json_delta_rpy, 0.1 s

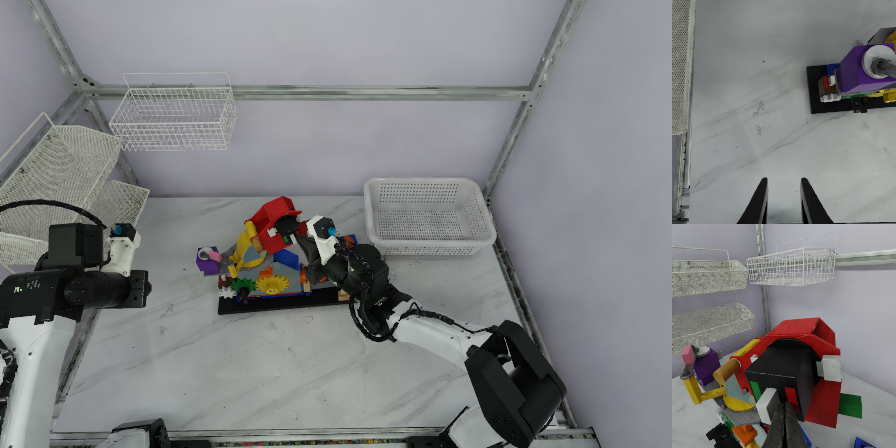R 362 19 272, 69 73 -2, 73 -69 -1, 0. L 249 324 267, 52 -1 -85, 0 -100 1, 21. Camera -120 -41 891, 65 -2 -76, -2 -100 1

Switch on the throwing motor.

{"right": {"position": {"x": 0.5, "y": -1.0, "z": 0.2}, "rotation": {"roll": 0.0, "pitch": -0.1, "yaw": 0.2}}, "left": {"grip": 0.22}}
